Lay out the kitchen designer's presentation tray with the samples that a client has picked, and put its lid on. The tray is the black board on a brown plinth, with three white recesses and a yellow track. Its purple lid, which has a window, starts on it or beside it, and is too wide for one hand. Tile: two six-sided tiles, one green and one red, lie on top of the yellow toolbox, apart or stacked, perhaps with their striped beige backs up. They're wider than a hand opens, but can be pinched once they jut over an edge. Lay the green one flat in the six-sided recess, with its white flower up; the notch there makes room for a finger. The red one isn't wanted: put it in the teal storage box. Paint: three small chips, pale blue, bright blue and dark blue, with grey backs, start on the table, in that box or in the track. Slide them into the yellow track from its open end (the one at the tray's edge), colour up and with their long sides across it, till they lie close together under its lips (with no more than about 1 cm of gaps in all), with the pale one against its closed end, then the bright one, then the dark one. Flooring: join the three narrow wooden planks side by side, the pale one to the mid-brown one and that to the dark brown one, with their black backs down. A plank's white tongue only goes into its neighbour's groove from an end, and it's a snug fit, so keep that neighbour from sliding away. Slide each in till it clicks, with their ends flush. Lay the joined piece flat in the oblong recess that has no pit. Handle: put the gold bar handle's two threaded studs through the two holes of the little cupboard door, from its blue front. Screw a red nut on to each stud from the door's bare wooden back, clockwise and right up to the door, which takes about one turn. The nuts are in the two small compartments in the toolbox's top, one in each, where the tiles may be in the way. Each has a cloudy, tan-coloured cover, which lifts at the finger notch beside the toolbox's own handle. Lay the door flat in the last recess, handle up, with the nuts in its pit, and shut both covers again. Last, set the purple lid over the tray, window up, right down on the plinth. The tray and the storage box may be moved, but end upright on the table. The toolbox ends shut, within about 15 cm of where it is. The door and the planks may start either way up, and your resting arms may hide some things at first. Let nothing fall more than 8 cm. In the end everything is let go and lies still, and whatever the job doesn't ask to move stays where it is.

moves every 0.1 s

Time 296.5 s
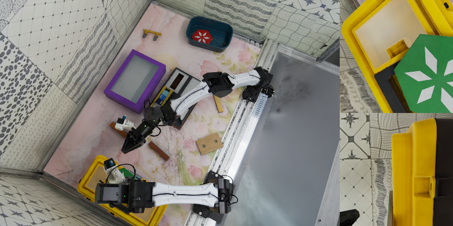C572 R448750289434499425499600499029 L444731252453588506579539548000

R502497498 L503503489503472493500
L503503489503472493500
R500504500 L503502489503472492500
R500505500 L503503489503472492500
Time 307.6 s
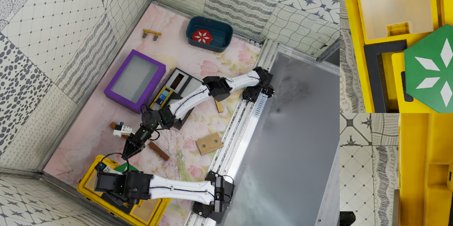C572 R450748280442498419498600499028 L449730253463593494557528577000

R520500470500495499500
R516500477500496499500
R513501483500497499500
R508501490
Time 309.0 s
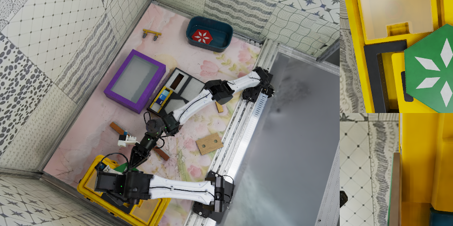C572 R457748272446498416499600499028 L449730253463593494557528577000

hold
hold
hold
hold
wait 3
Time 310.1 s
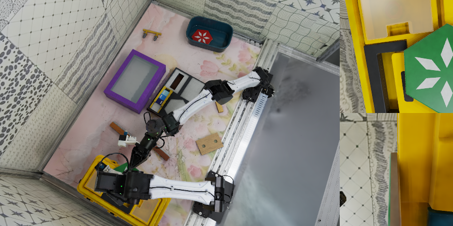C572 R457748272446499416499600499008 L449730253463593494557528577000

R500499500500500500493
R500499500500500500493
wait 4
R502490503 L507500517511496504514
R503482506 L514500533523492508507
R508479517500501500493 L520500546533488510506
R512476526499503502493 L517496554539486513500
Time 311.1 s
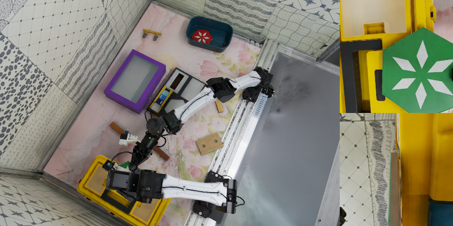C572 R458748273446502416503600501008 L455731258459591503552520583006

R517480544498505503493 L512496558542486512508
R519482556497507506493 L509498559544487509506
R521486563496509508493 L508498560546489505508
R521488563496509508493 L508497561547491503505
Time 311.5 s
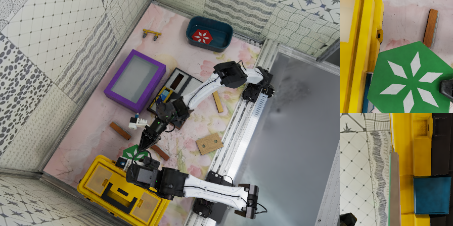C572 R466748292440507420508600503008 L465734275449579534539486591016

R522488561496509509493 L510497562547493500508
R523484559496509510493 L512496562547496497506
R524481559496509511493 L512495561547499494507
R523479560496509512493 L513494561547501492500
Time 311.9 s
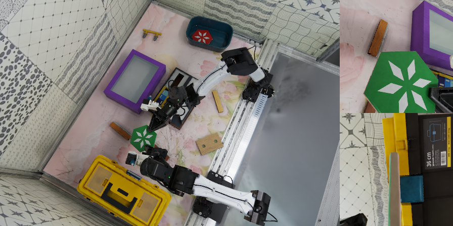C572 R474750311433508426509600503008 L471738290449564558533453581024

R523481560496508511493 L515495561545505489505
R524485560497508510493 L517493562545508487500
R525487559497507509493 L517493561543511485500
R526488557498506509493 L519493560541513484500
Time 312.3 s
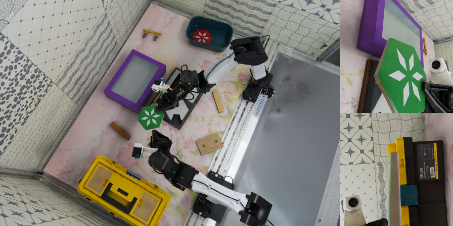C572 R481750333424506435507600501008 L478744307462543581526420555029

R527489556498506509493 L520496559538517482500
R527490555499506509493 L523496558536519481500
R527492555499505508493 L524495557535522481500
R527492555500504508493 L527493555535523482500
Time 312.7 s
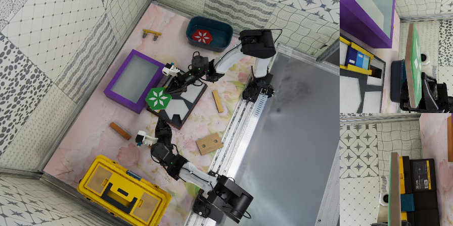C572 R490750354418504444506600500008 L485754326484525596507404526029

R519491534500501507493 L520483537528517490500
R511490512500498507493 L514474520522511498500
R504490494500496507493 L508470507516506503500
R503493490500495505493 L505477501511503504500
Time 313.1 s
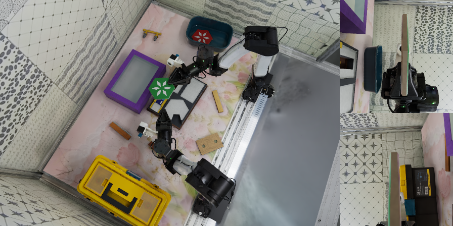C572 R493749366415502448503600499008 L489752335497506600498400506029

R502495492500496504493 L504488501506503503500
R502497493500497504493 L504494500504502502500
R501497495500498504493 L504498500502502501500
R500500497 L503500500
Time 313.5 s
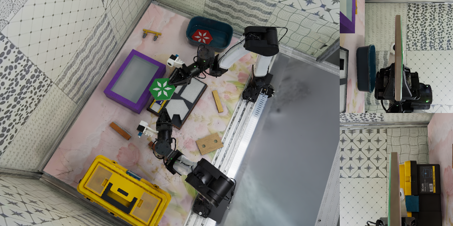C572 R494746364416498445498600499008 L489749335499501600501400501029

R500504499 L502503501
R499508500 L501504501
R499509500 L501503501
R499507500
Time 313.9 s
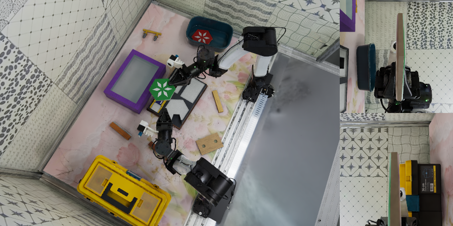C572 R494747363417497445498600499008 L490749335500501600501400501029

R500503500
hold
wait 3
L497500512
L494500524499499501500
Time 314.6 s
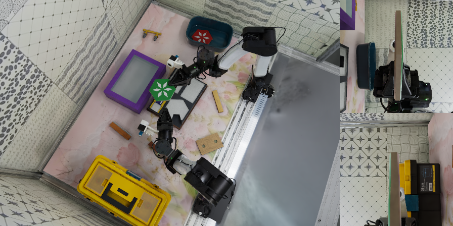C572 R494747363417498445498600499008 L491750337501501600500400501029

L491499532
L487497532500497502500
L488497527500496502500
L490498524500496501500
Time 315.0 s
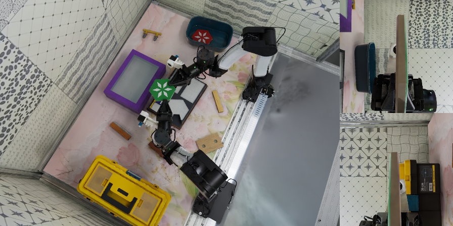C572 R494747363417498445498600499008 L490750346502502600501400502029

L491498516500497501500
L491498509500497501500
L491498504500497501500
L492498503500497501500
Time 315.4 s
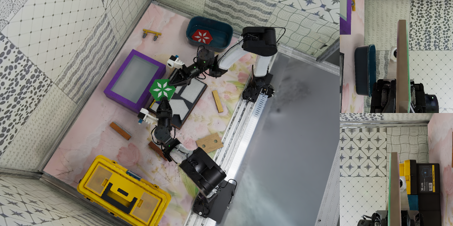C572 R494748363417498445498600499008 L490750348502502600500400502029

L493498503
L493497503
L494497503
L496498502
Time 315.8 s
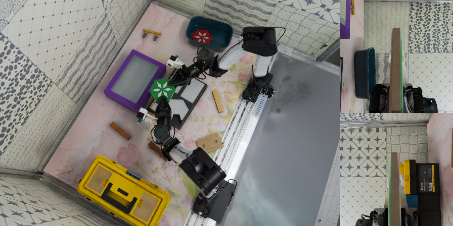C572 R494748363417498445499600499008 L488749349500502600501400502029

L498501500
hold
hold
L500500499500500500471
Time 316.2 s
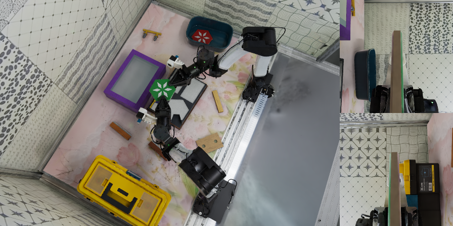C572 R494748363417498445499600499008 L488749349499502600501400502020

L500500499500500500471
L500500500500500500489
L500500500500500500493
L500500500500500500493
L500500500500500500493
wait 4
R500499500501500500522
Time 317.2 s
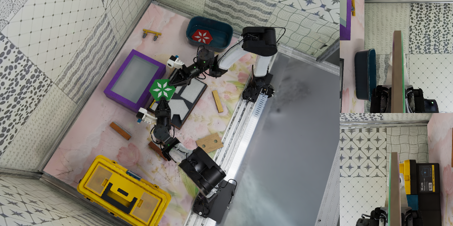C572 R494748363417498445499600499009 L488750349499502600501400502008

R500500500501500500522
R500499500501500500517
R500500500 L500498500
L500497500
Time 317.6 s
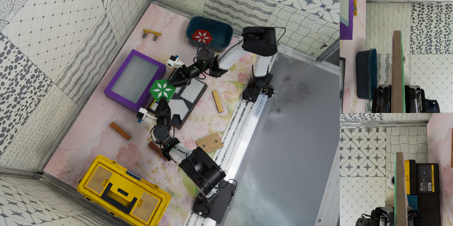C572 R494748363417498445499600499028 L488750349499503600501400503008

L500497500
R507499505 L500497500
R514499510 L500497500
R521500515 L500497500
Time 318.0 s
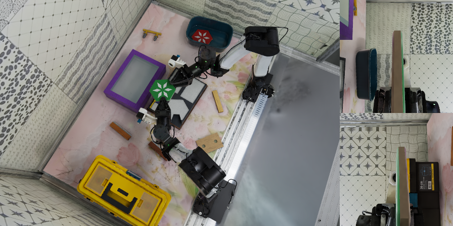C572 R497747364417499445499600500028 L488750349499503600501400503008

R523502517 L500497500
R516502512 L500497499
R509500505 L500497500
R503498500 L500497500
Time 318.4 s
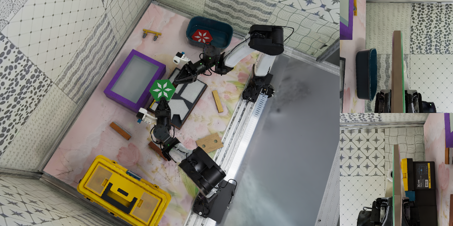C572 R501748368416500446500600499028 L488750349499503600501400503008

R502498500 L500498500
R502498500 L500498499
R502498501
R501498501
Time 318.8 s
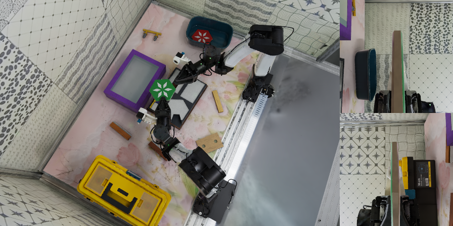C572 R502748368417499445499600500028 L488750349499502600501400502008

hold
hold
hold
hold
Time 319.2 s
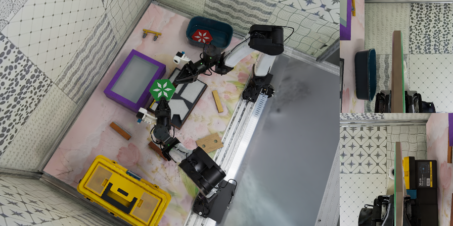C572 R502747368417498444498600500028 L488750349499502600501400502008

hold
hold
R511504510506500495500 L512515490495502500493
R521506520513500491500 L523530480489504500493
R530508528522499486500 L532542472485506499493
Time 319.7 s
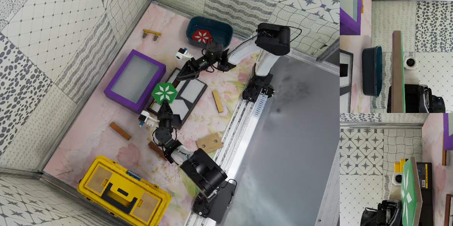C572 R505745373416503447499600507028 L492754346500508600501400508008

R533515528528498481500 L535545470483507499493
R534527526531496474500 L533546474484508499493
R535534526532496470500 L530548476486507499493
R541538527534496467500 L521545484492506499493
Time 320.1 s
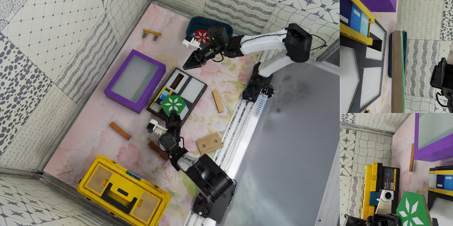C572 R511744382416524452509594532028 L500765338504520598502402520008

R547536529535496467500 L513542490498504498493
R550532530536496467500 L507534497501503499493
R552530530536496468500 L503522499503503500493
R552528530535496469500 L501503501505502502493
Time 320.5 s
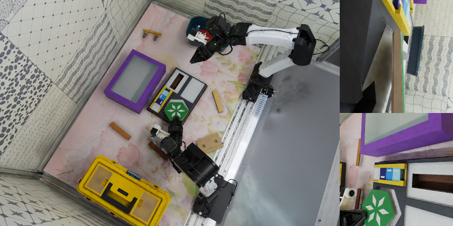C572 R521750394427562469531569565028 L503780336507525597500403525008

R552525531535497470500 L501496501505502502493
R551519534535497471500 L502496500503502500493
R549514536536498472500 L503501499
R548511538536498473500 L504504499499502497493
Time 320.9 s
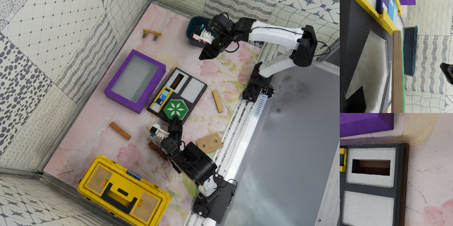C572 R533755404445583494542534584028 L503777336507521598504402521008

R548509539537498474500 L504505499499502497493
R537505529527499480500 L503505499499502497493
R525501517517499486500 L502504499
R515501507508499490500 L501502499
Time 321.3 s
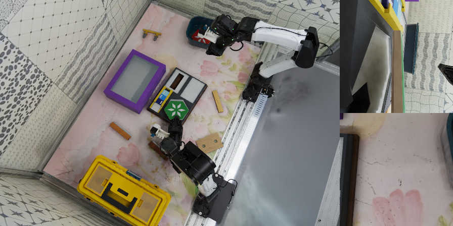C572 R541757413456589515545507589028 L503778336509522597502402522008

R511501502504499493500
R508500500502499495500
R507500499501499495500
R505499498500500496500
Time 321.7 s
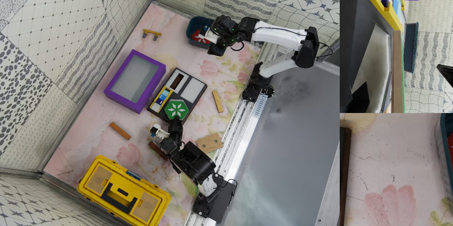C572 R543758413460590517544502590028 L503778336509521597502402521008

R503498499
hold
hold
hold
